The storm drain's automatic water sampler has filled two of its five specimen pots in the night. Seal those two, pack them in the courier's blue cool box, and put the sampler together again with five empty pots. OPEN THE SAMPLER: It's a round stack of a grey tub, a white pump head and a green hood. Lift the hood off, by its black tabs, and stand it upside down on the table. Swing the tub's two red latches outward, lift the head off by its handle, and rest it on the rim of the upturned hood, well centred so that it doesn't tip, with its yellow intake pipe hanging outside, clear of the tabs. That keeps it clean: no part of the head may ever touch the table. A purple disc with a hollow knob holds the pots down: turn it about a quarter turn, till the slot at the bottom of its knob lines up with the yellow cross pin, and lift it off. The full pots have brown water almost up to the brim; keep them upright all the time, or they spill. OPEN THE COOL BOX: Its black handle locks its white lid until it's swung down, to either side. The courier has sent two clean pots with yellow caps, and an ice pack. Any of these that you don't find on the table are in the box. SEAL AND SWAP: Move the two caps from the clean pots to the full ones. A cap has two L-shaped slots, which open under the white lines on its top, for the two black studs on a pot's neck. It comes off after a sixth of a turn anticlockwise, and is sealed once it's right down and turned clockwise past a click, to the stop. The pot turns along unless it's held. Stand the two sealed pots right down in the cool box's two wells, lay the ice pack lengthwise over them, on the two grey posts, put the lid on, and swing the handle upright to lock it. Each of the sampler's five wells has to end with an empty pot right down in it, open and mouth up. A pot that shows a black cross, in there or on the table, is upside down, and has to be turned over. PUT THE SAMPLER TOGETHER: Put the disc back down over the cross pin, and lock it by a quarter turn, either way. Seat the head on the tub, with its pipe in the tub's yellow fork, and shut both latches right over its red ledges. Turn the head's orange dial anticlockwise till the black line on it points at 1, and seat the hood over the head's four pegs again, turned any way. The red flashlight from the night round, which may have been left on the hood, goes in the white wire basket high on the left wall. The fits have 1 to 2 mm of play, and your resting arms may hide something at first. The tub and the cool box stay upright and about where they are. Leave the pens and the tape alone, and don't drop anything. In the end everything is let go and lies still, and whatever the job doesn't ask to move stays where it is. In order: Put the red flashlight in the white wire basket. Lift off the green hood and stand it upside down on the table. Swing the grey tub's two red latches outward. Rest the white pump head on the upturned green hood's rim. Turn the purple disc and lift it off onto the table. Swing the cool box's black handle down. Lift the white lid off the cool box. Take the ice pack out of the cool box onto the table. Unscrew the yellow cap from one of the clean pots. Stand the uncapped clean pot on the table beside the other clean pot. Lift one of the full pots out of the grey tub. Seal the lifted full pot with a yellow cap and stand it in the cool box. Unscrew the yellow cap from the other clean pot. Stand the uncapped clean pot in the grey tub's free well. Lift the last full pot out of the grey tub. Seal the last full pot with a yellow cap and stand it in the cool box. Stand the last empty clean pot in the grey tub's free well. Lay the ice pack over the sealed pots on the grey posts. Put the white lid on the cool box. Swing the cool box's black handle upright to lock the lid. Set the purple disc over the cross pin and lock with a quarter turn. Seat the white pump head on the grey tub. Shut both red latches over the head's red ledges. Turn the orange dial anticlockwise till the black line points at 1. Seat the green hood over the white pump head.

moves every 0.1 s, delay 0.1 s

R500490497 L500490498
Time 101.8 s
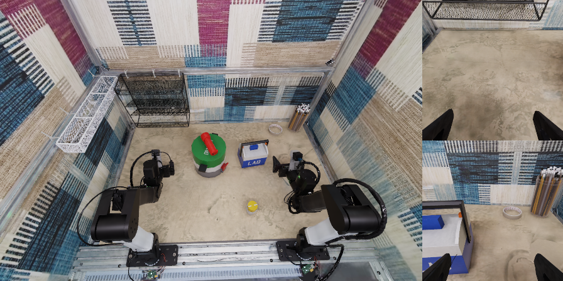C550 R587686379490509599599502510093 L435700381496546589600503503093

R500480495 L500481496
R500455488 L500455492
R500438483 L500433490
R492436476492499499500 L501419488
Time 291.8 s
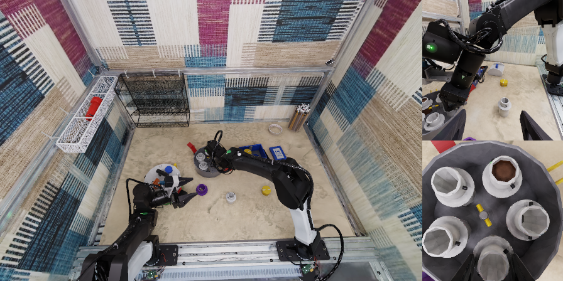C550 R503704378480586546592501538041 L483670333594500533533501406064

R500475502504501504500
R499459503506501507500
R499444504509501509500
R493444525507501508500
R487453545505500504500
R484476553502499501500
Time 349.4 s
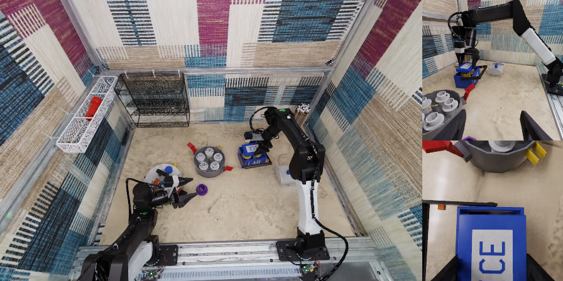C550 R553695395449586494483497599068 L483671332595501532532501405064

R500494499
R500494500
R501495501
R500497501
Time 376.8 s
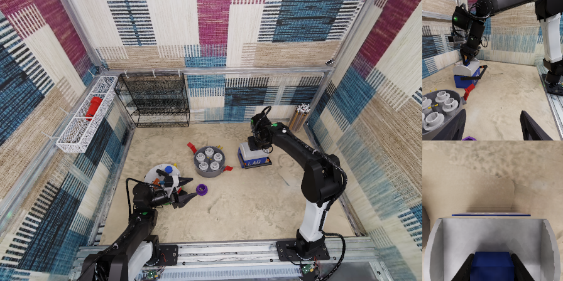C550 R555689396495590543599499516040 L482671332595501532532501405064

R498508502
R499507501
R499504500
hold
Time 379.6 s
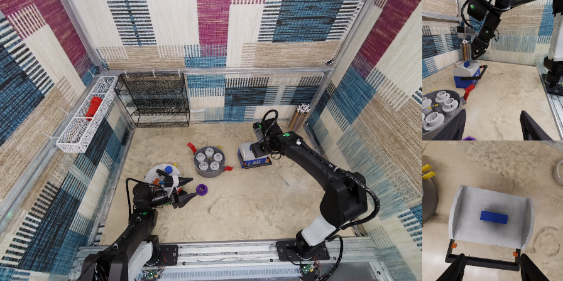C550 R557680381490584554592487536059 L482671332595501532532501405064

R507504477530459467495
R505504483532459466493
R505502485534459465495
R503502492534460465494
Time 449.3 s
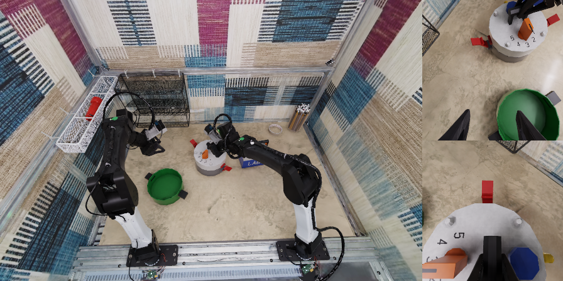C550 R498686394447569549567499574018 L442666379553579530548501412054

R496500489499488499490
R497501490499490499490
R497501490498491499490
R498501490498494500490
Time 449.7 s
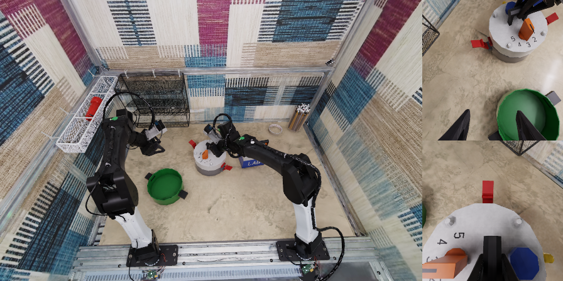C550 R498686393445569547564499577018 L442666379553579530548501412054

R498501490498498500490
R499501491
R500501492
R501501492
R501501492
R501501492
R501501492
R501501493
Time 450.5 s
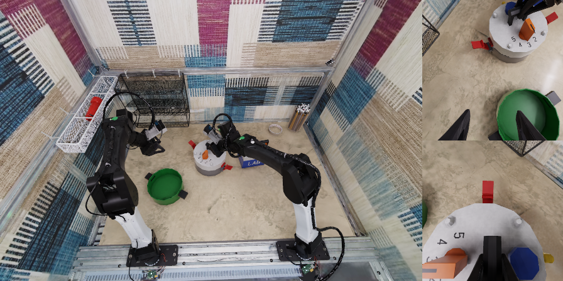C550 R498686393444569546562498578018 L442666379553579530548501412054

R501501493
R501502493
R501502494
R500502494
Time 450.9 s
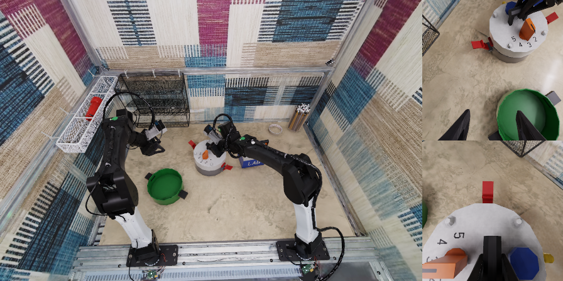C550 R498686393444568547563498578018 L442666379553579530548501412054

R500502494
R500502494
R500501495
R499501496
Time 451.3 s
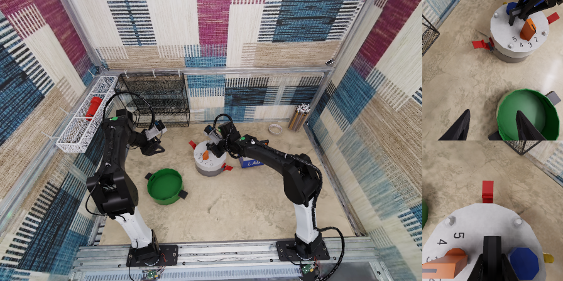C550 R498686393444569546563499578018 L442666379553579530548501412054

R499500497
R498499498
R498499500500498500509 L504506507500497500494
R498498502 L508512514500495500494
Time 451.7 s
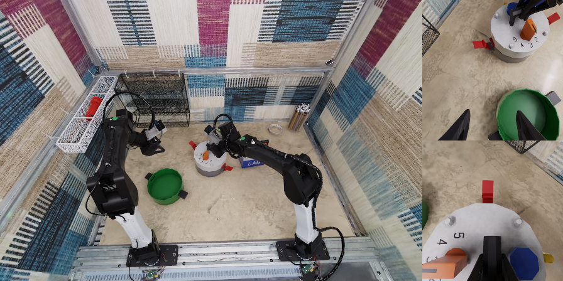C550 R498686392444569546563499578018 L442666379553579530548501412053

R498498503 L518526531500488500484
R498498505 L528540545499482500486
R498498506501499501518 L532548558500477500479
R498498506501499501518 L531550568501473500486
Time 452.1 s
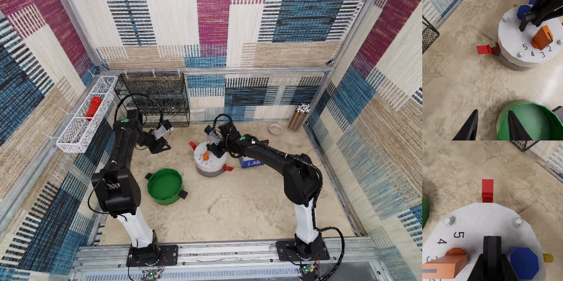C550 R499687391445571544562500578022 L450673386551580533555500416032

R497495510503500502511 L527550573502471500480
R496490515505501504500 L526548574504469500487
R496479517507501506500 L520540563504473500491
R496470516509501507500 L514530555505476500500
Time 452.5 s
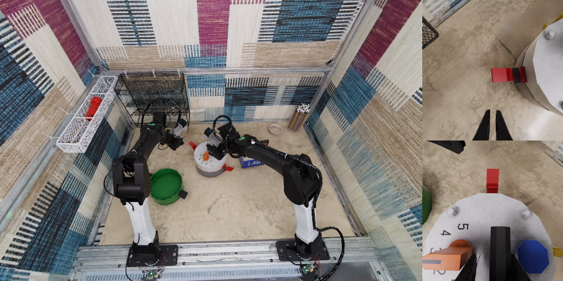C550 R499688389446574541561501579036 L462691404542582540572498430007

R497456515511501508500 L505518542507482500495
R499443514513501510500 L500512532507487500500
R510439502512502509500 L496509521506491500500
R521440490511502507500 L497511514505494500500
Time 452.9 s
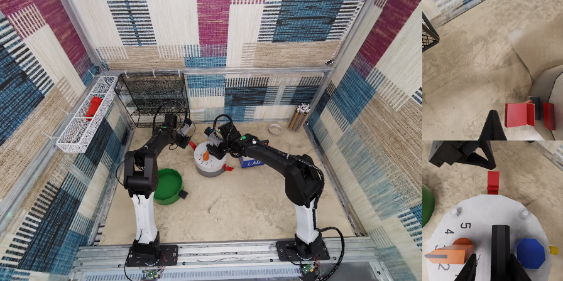C550 R500684388445572541561501579036 L466699413535581547581499442000

R537460473505502500490 L497512510503496500500
R548482463499502494490 L497514506502497501500
R553508460492501487484 L497512504
R555525460488501482489 L497511503
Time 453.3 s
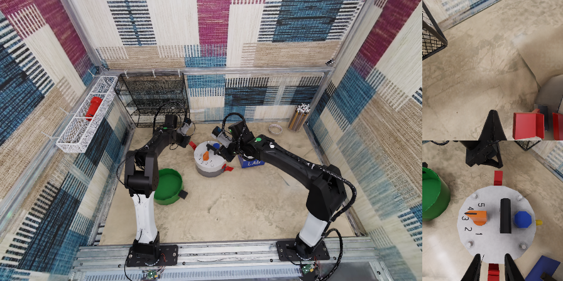C550 R510674375445573541560500580025 L466700416534579550583500444000

R552538466486501478486 L497510503
R551545471485501476491 L497510503
R534544490488501480493 L497510502
R519542506492501484500 L498509502
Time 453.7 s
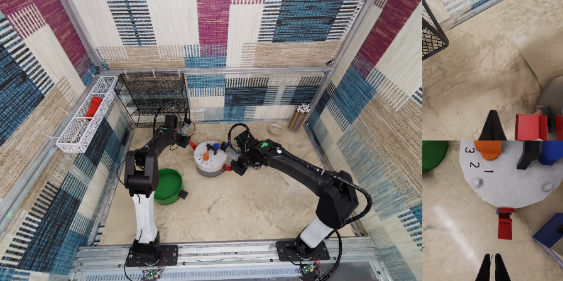C550 R524685360462589524558502582005 L465701416533579551583501444000

R508539517496502490496 L498506501
R503534521499502494500 L499502501
R501520521503502498500
R500514521506502500500
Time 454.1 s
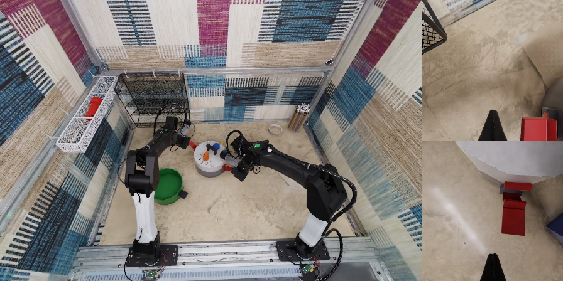C550 R528697358474595514557504582000 L465703416532579551584501445000

R500513520506503500500
R501513519505503500500
R500509520505503500500
R500508519505503501500
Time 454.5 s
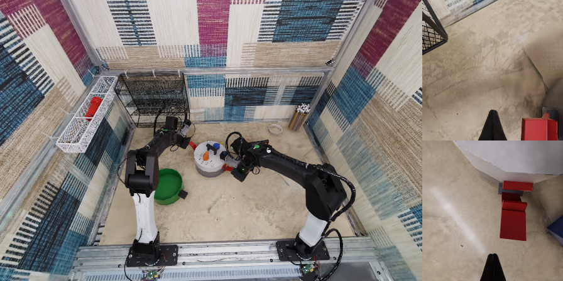C550 R528699358474595515557503582000 L465703416532579552584501446000

R500508519505503500500
R500507518504503500500
R500506518504503500500
R500505516504502500500
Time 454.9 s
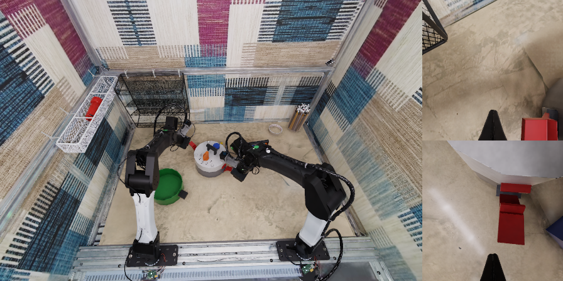C550 R528700360474595516557502582000 L465703416532579552584501446000

R500501512504502501500
R498498508503501501500
R498498504
hold
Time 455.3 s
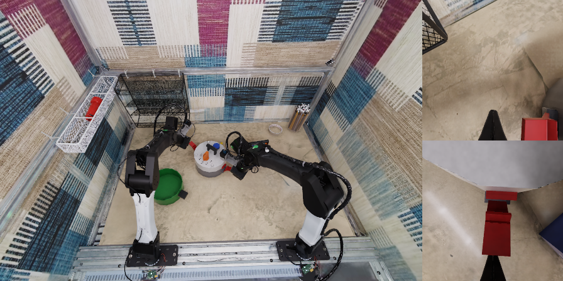C550 R528701363474595519559500581000 L465703416532579552584501446000

hold
hold
R497498503 L504499494
R494498507 L508500489
R489494510 L514494485
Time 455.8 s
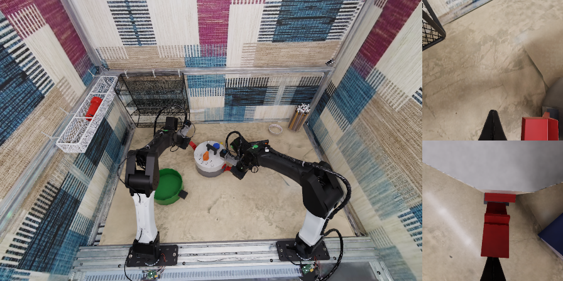C550 R527701364474595520559499581000 L465705415532580550584500446000

R487491511 L519481486503501499500
R484490512 L521467490506501499500
R484491512 L525467489505501498500
R486494508 L525472489504501498500
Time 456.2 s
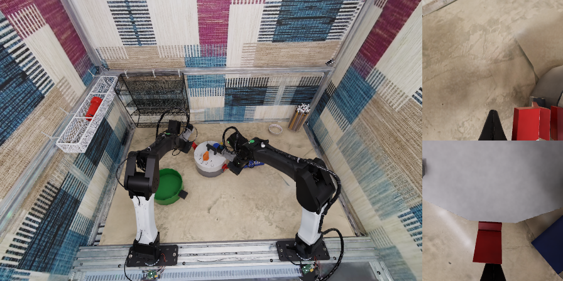C550 R524699369474595520559499581000 L468705410531581549584500446000

R487496504 L522478489503501498500
R489497501 L518483490
R489497502 L515484492
R488497502 L515485493
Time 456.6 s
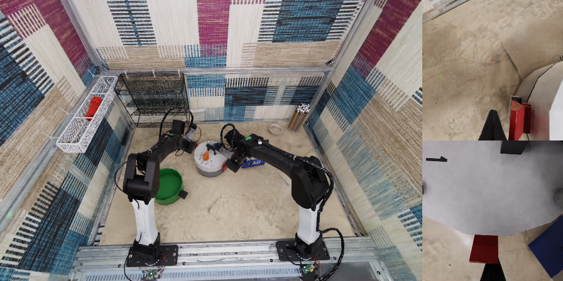C550 R523698370476595518559499581000 L473701407531581550584501446000

R488497502501499503500 L516486493502502498500
R488497502502499503500 L516487494502503498500
R488497502502499504500 L517487494502503498500
R492497499502499504500 L517487494502504497500
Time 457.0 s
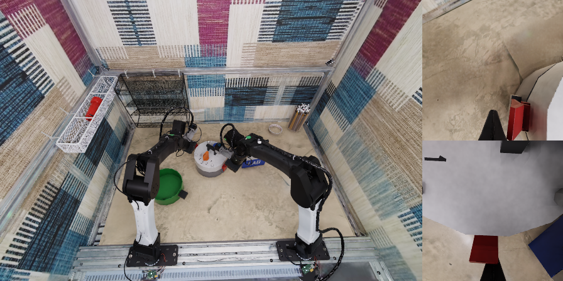C550 R523698370477596518559499581000 L473701406529581551586502448000

R496497496502499504500 L517487494502504497500
R499497494502499503500 L513487497502505497500
R502496492502499503500 L509487500502505497500
R503491492502499504500 L506488503501504497500
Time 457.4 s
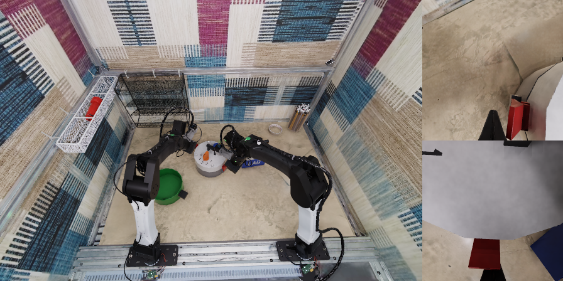C550 R523700370477596517559500581000 L473700406528581552586503449000

R504488492502499503500 L503489505501504497500
R504487492501499503500 L502489506501504497500
R505488492 L501491506502504497500
R505490492 L500493506502503498500
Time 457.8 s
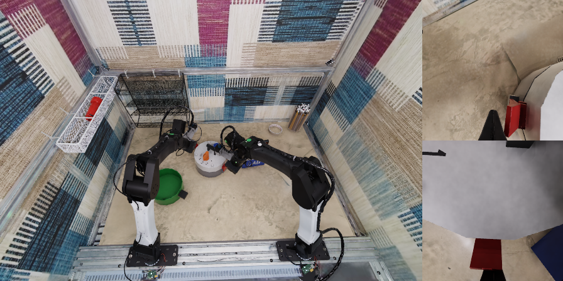C550 R522700370475595519559499581000 L473699406530581551585502447000

R505491492 L500494506501503498500
R505490492 L500494506501502499500
R505491494 L500494506
R504495496 L499496506
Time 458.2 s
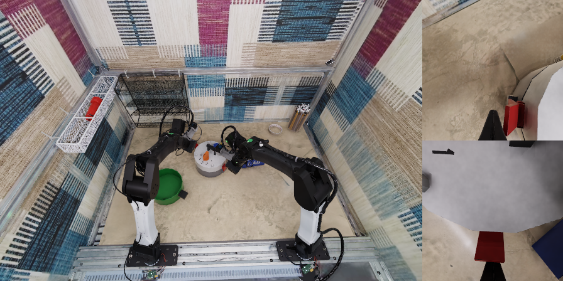C550 R522698369474594520559500581000 L474698407532580551584501446000

R504500496 L499498505
R504504496 L498501503
R503504497 L498503502
R502502499 L497504501
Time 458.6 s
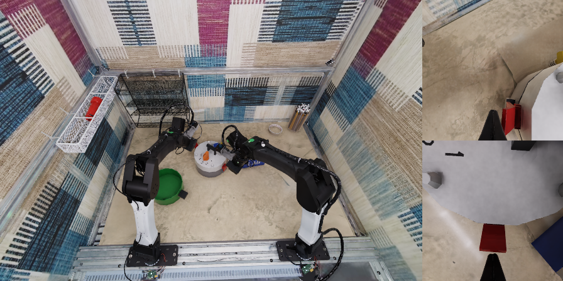C550 R523697368473594519558500581000 L475696408533579551583501444000

L497504501
L497502501
L498500501
hold
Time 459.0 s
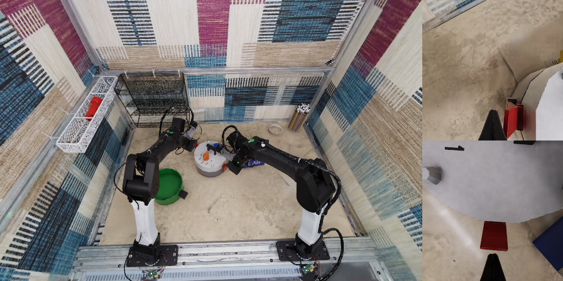C550 R523697367473595519558500581000 L474697408533580551583501445000

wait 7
R500491501 L499489500
R500481501 L499479500
R498469498500503503514 L501463498500500500514
R497462494499506506506 L503452495499500500506
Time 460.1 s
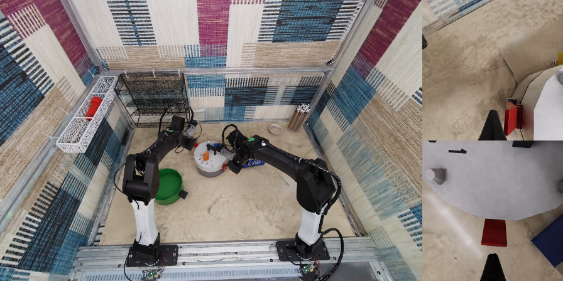C550 R523695368474595518558500581001 L474694408533580551583501445002

R495468479495515516507 L514443480494501504506
R492471468492523526500 L524438466489502507500
R487478458489531535513 L537452442482503513517
R480483458488536542509 L544474423475504517514
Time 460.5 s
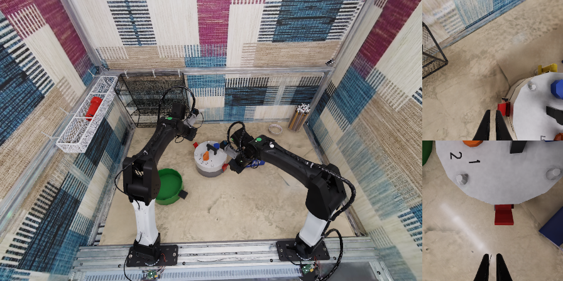C550 R524688361464592518568513572011 L479674408531580551582504444011

R473485461488539546514 L531510423473503519513
R468482463488541549510 L515533434474500519506
R466476468490541550514 L499542452479498516506
R467471473490542551509 L492538468485496513500
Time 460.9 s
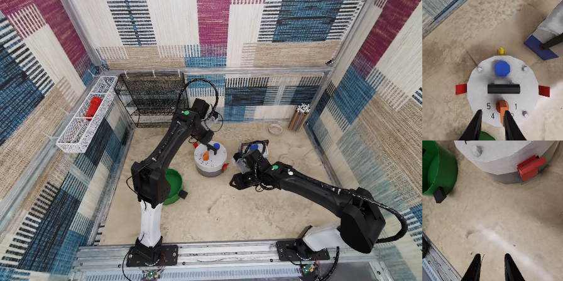C550 R522690342442578524579547540029 L494668388524591534577504436028

R472469483492538546509 L494531478490497509500
R477469493494535540505 L497522484494498506500
R483469503497529533505 L500514487496499504500
R488472505498524527500 L501508490498499503500
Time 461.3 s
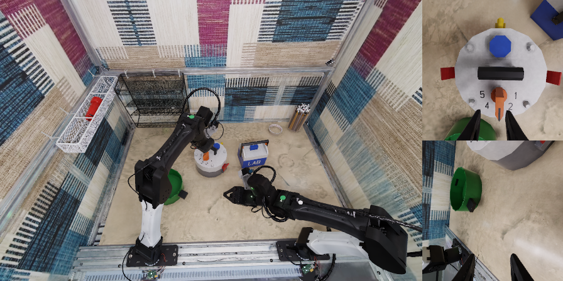C550 R515689330427558537565575510040 L492677383514596525578504437030

R493476508500519521500 L501504493
R496479507501514516500 L500503494
R498482508502510512500 L500502494
R499484507502507509500 L500501494
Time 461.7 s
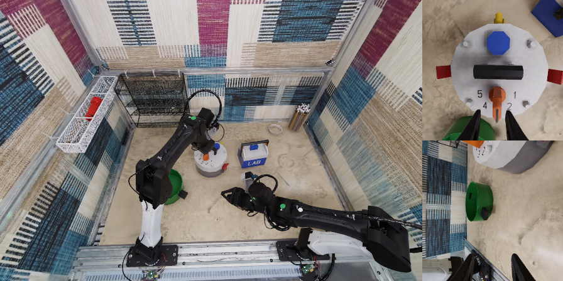C550 R513686330426548546554584499042 L492678382513596524578505437030

R499486505503505507500 L500501494
R499488504503504505500 L500500495
R499489503503503505500 L500497497
R499491503502502504500 L500495499
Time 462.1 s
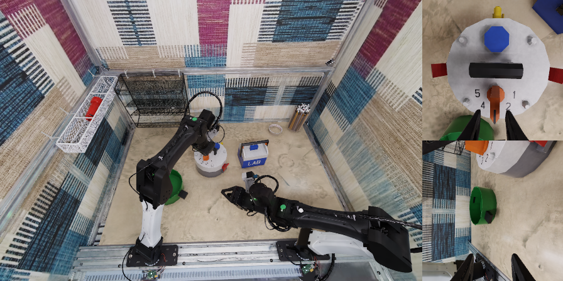C550 R513684331426545549550586497042 L492680381512597523578505437030

R499495502502501503500 L500494499
R499498501 L500495499
L500496499
hold
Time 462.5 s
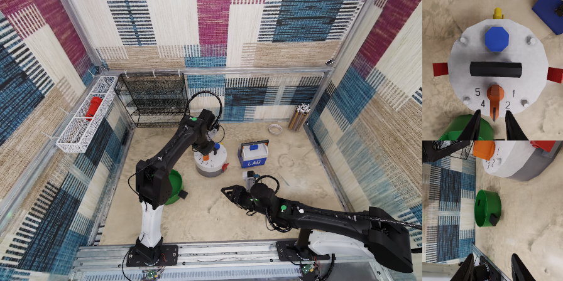C550 R512682332425541552547588498042 L492679381512596524578505438030

hold
R500502499
R500502499
R500502499
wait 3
L501511501497500501500
L502521502495501502500
L502524502494501503500
L503527502494501503500
L502525502494501503500
